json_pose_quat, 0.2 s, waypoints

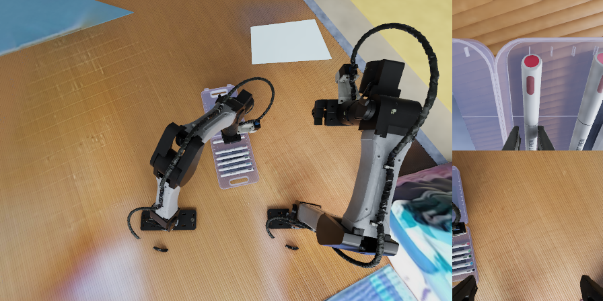R 279 -277 300, 47 -1 -88, 0 -100 1, 93. L 312 5 23, 0 1 -100, -98 -20 0, 18. Camera -14 19 878, 30 0 -95, -1 -100 0
{"right": {"position": [0.279, -0.277, 0.300], "rotation": [0.005, 0.970, 0.002, 0.243], "gripper": 0.093}, "left": {"position": [0.312, 0.005, 0.023], "rotation": [0.004, -0.774, 0.633, 0.005], "gripper": 0.018}}

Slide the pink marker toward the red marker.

{"left": {"position": [0.287, -0.005, 0.058], "rotation": [0.002, -0.777, 0.628, -0.053], "gripper": 0.016}}
